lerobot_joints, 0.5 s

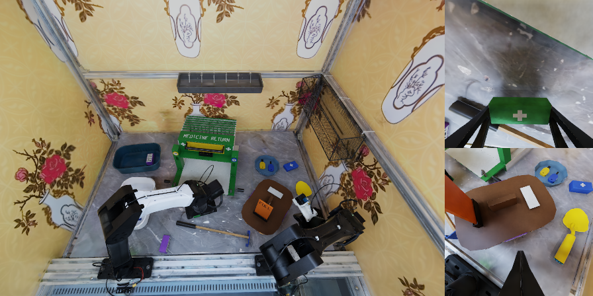R joints -67 62 41 -76 -41 -101, 149 -375 121, 57 34 -75, 52 -86 1, 0. L joints -58 108 73 -50 -8 -71, 213 17 40, 16 2 -99, 24 -97 2, 81. Camera -130 -64 895, 64 -2 -77, -2 -100 1
{"right_j1.pos": -67.4, "right_j2.pos": 62.3, "right_j3.pos": 41.0, "right_j4.pos": -75.9, "right_j5.pos": -41.0, "right_j6.pos": -101.4, "right_grip.pos": 0, "left_j1.pos": -57.5, "left_j2.pos": 108.3, "left_j3.pos": 72.9, "left_j4.pos": -50.1, "left_j5.pos": -8.3, "left_j6.pos": -71.1, "left_grip.pos": 88}

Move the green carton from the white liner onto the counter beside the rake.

{"right_j1.pos": -67.4, "right_j2.pos": 62.3, "right_j3.pos": 41.0, "right_j4.pos": -75.9, "right_j5.pos": -41.0, "right_j6.pos": -101.4, "right_grip.pos": 0, "left_j1.pos": -56.8, "left_j2.pos": 110.7, "left_j3.pos": 70.4, "left_j4.pos": -46.3, "left_j5.pos": -9.0, "left_j6.pos": -71.9, "left_grip.pos": 84}
